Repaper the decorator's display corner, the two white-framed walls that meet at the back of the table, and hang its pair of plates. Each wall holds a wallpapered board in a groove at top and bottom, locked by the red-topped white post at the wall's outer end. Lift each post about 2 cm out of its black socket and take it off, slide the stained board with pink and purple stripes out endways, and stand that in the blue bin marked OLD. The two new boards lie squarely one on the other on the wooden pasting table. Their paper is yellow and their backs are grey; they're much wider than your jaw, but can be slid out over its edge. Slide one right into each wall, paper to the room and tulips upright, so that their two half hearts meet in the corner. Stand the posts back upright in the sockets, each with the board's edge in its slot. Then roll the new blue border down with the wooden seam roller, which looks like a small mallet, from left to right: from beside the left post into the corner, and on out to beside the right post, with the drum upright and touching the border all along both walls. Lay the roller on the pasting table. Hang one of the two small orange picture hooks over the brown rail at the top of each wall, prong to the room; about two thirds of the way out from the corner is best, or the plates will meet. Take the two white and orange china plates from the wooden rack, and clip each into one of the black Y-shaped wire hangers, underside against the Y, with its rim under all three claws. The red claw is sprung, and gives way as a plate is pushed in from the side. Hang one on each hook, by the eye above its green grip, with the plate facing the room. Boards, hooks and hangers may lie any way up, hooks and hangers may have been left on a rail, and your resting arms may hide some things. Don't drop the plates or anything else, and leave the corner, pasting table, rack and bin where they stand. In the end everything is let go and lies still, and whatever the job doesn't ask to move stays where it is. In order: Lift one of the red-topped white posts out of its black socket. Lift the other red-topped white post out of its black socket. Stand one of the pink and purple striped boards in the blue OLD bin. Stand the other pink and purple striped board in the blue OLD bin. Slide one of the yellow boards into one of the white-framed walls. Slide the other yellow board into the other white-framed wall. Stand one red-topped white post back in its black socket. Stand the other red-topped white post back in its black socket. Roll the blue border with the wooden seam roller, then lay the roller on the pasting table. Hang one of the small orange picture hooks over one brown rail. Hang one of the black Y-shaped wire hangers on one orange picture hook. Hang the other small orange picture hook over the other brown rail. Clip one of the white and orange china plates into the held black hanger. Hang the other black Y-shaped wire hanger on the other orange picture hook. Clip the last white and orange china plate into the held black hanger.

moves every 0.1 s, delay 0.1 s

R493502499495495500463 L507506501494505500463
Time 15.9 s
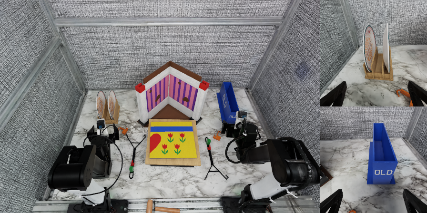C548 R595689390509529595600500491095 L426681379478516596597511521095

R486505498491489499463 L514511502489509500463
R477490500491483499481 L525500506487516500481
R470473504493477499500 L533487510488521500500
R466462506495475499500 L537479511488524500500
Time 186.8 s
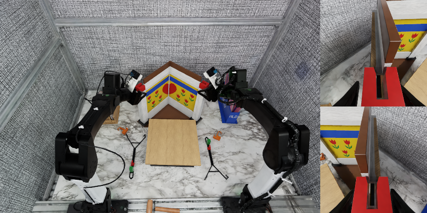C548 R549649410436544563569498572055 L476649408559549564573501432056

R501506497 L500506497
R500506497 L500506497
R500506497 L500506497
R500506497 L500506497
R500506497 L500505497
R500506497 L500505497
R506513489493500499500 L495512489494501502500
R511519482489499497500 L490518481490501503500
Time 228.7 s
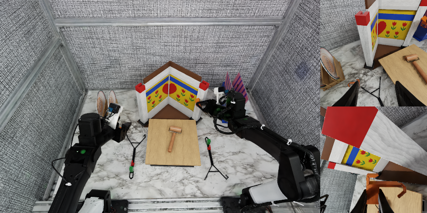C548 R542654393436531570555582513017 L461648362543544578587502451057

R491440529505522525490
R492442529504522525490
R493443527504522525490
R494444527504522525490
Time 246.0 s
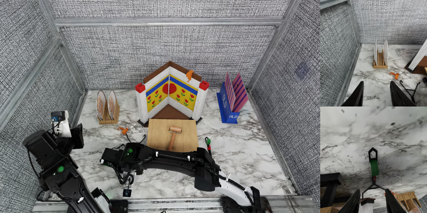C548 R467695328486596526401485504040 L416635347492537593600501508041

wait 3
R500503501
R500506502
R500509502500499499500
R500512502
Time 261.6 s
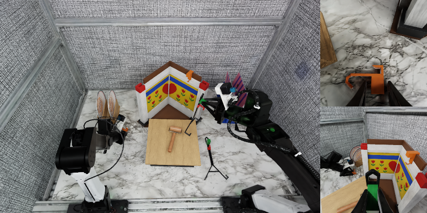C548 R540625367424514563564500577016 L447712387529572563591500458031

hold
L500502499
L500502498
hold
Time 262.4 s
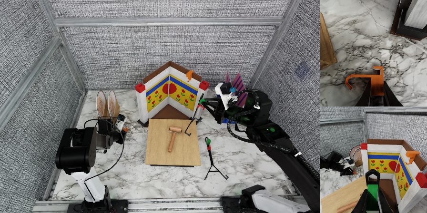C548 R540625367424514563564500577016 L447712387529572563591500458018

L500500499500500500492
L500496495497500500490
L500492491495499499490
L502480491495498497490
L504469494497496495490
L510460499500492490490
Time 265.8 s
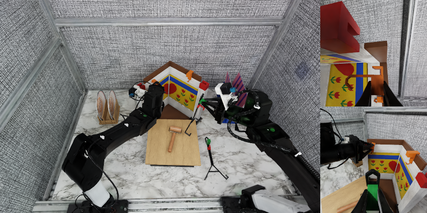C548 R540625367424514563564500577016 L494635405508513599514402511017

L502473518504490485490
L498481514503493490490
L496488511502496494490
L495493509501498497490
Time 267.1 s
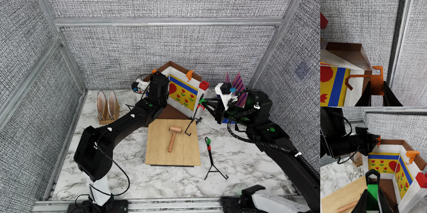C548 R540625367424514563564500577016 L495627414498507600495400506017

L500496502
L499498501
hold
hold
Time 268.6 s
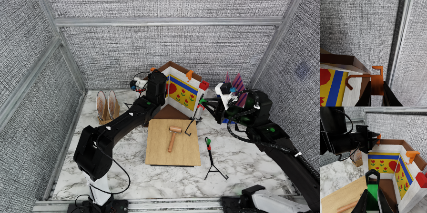C548 R540625367424514563564500577016 L493625415498507600494400507017

L494496501
L493497500
L493498500501500499490
L492501500502499500490
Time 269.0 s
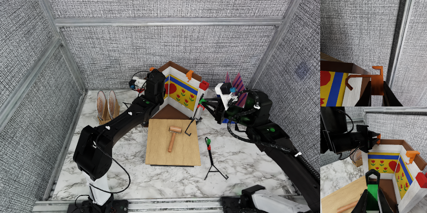C548 R540625367424514563564500577016 L492626416499507600494400507017

L491503500503498501490
L492506500503498501490
L492509500503497502490
L493511500502497503490
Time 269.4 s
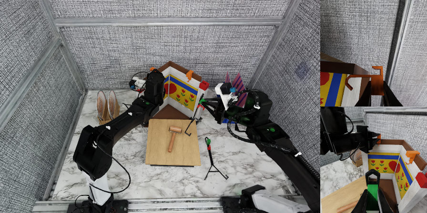C548 R540625367424514563564500577016 L492626417500505600493400505017

L493512500501497504490
L495514500501498505490
L497517499501498506490
L497517499500498506490
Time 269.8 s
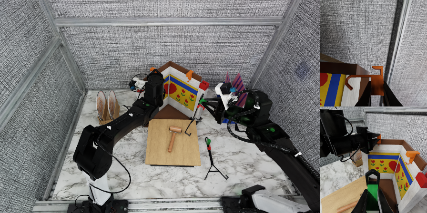C548 R540625367424514563564500577016 L492626416500502600493400502017

L498519499500498506490
L499519499500499506490
L500520498500499506490
L499518500499498505490
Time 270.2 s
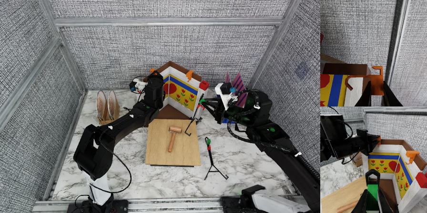C548 R540625367424514563564500577016 L492628416501500600496400500017

L497512501499498504490
L496508500499498503490
L496507499499498503490
L496507499499498503490
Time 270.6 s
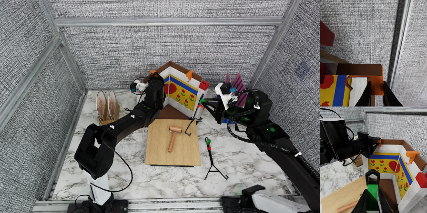C548 R540625367424514563564500577016 L493630417501501600498400501017

L496507499499498503490
L496507499499498503490
L496507499499498503490
L496507499499498502490
L496507499
L496505500
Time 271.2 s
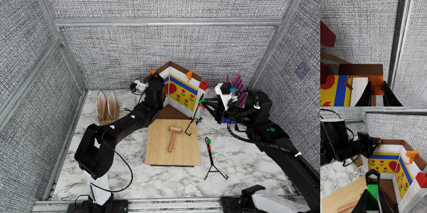C548 R540625367424514563564500577016 L493631416501501600499400501017

L497503500
L497502500
L497502500
L497501500
L497502500
L497502500
L497502500
L498502500
L497501500
L498501500
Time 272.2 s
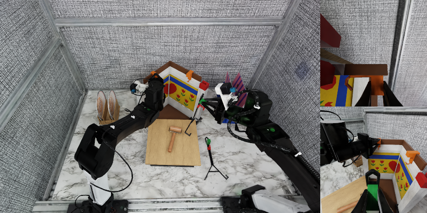C548 R540625367424514563564500577016 L493632416501501600500400501017

L498502500
L498501500
L498501500
L498502501
L498501501
L498501500
L498501500499499500516
L498501501499499500516
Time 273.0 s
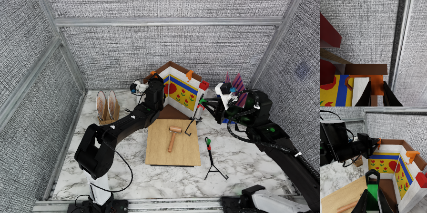C548 R540625367424514563564500577016 L492632416500501600500400501018

L499501501500500500513
L507497500501503499500
L507497500501503500500
L506497500501503500500
L503490492503502499500
L499483485504501498500
L499484474504500499500
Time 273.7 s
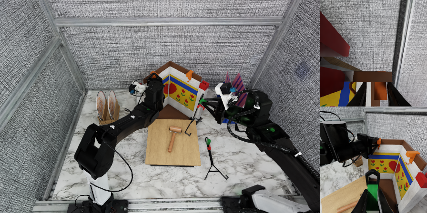C548 R540625367424514563564500577016 L490633416496503600500400503032

L499483465504501500500
L498488461503501505500
L499492462503502509500
L491499467502502515500
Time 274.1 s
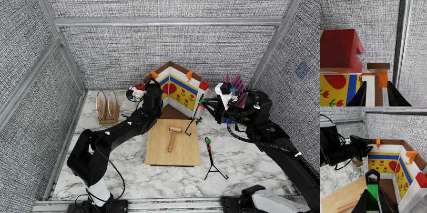C548 R540625367424514563564500577016 L487635408494504600504400504032

L484505471501501520500
L480509474499501523500
L479508476499501524500
L477507479499500524500
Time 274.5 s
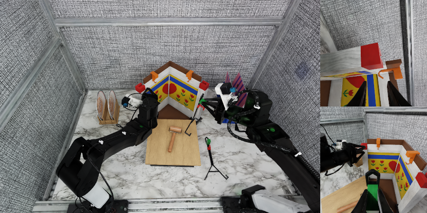C548 R540625367424514563564500577016 L482643399493509599525404510032

L474508482500500524500
L475508485500500525500
L476509486500501525500
L477507489500501524500
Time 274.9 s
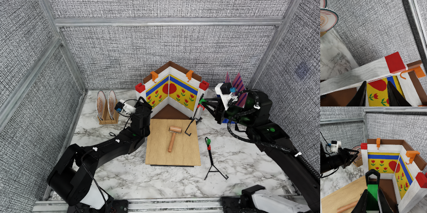C548 R540625367424514563564500577016 L471651393487513598549414518032

L478506490500502524500
L478508493500502524500
L479511495500503525500
L479512497500503525500
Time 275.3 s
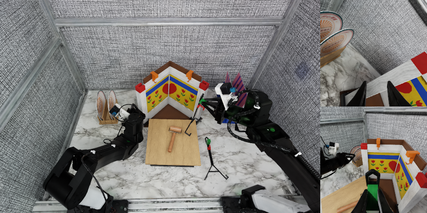C548 R540625367424514563564500577016 L462659390481515597566429524032

L479512499500503525500
L480512501500504526500
L481513501500504526500
L481511502500504526500
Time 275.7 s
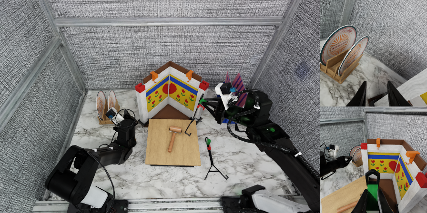C548 R540625367424514563564500577016 L449669388472516595582453532032

L481508503501504526500
L481508504500504526500
L482507504500505524500
L492499504502506518500
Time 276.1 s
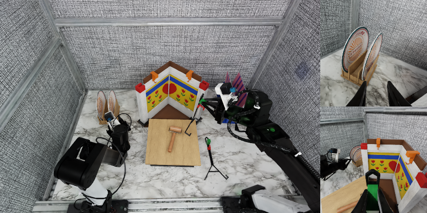C548 R540625367424514563564500577016 L438678388465516592590479538032

L496497505502506514500
L499496506502507512500
L497500506501506510500
L499501505500505508500
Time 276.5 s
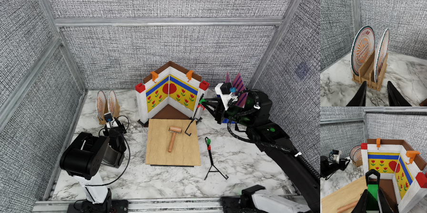C548 R540625367424514563564500577016 L433681388463515592592495538032

L504500507501506506500
L506498508502506504500
L506498509502506502500
L506496510502505501500
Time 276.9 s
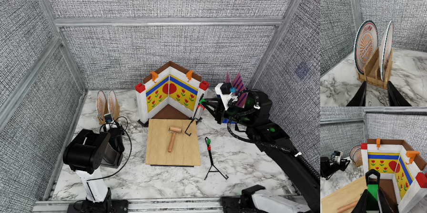C548 R540625367424514563564500577016 L430685388462517591592502538032

L507493511503505501500
L507493513503505500500
L506495514502505500500
L507494512503505500500
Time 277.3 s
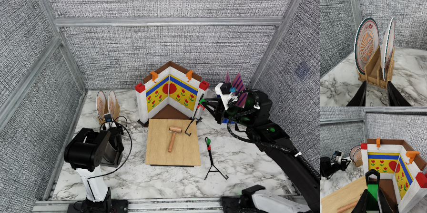C548 R540625367424514563564500577016 L429686389461518590592503539032

L509495510503505500500
L511495508502506500500
L511492507503506499500
L511491508504505499500
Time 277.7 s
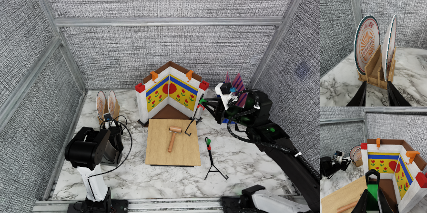C548 R540625367424514563564500577016 L428687390461519590592504539032

L510490507504505499500
L509490507504504500500
L507493504503503500500
L504494502502502500500
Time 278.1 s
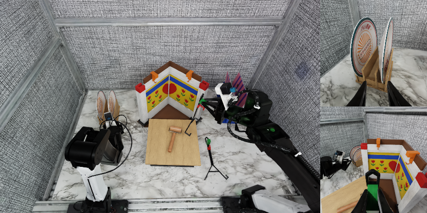C548 R540625367424514563564500577016 L429686392463517591593503537032

L503496501
L502498501
L501497500
L500498500
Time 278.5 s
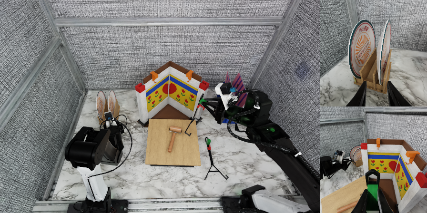C548 R540625367424514563564500577016 L430685392465517592593503535032

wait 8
L500500503
L500501506500501500500
L498502514
L496506519
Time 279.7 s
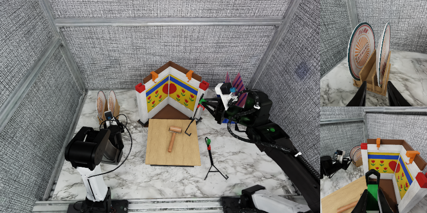C548 R540625367424514563564500577016 L431684393465515592594502535032

L494510522
L492516520496501500500
L493517516496501500500
L494518513495501500500
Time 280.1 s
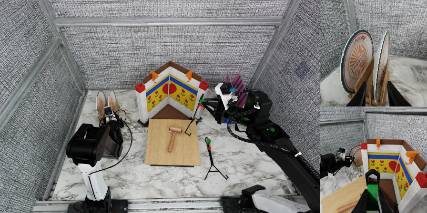C548 R540625367424514563564500577016 L429681400466512593594500535032

L496518509495501500500
L496517506495500500500
L497517503495500500500
L497518501495500500500
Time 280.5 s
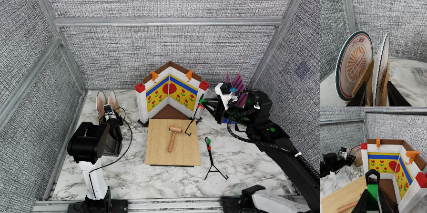C548 R540625367424514563564500577016 L429681403466511593594499534032

L497518500494500500489
L497518500494500500489
L497517500495500500494
L497515500495500500500
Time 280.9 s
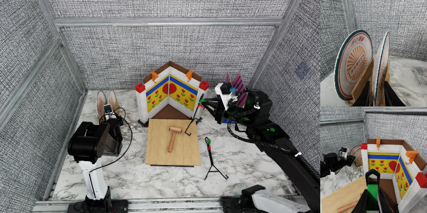C548 R540625367424514563564500577016 L428683403466512593594500534022

L499510500497500500500
L500503501
L500500501500500500491
L500500501500500500491
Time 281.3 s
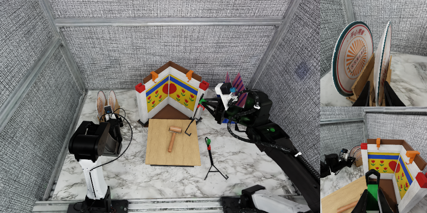C548 R540625367424514563564500577016 L428686403466516593594501534020

L500500500500500500495
hold
hold
hold
L500500500500500500487
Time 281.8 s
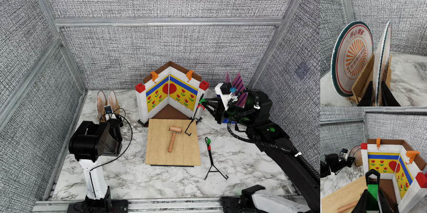C548 R540625367424514563564500577016 L428686403466516593594501534014

L500500500500500500487
hold
hold
hold
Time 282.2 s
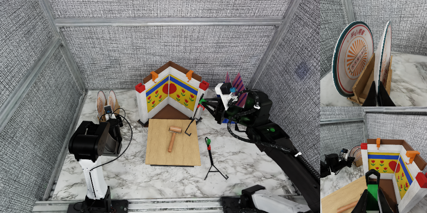C548 R540625367424514563564500577016 L427686403466516593594502534005

L501479502507500499496
L501459503513500498496
L501455503512500498496
L500452502511500498496
L500448502510500498496
L500444502511500498496
L501436503511500498496
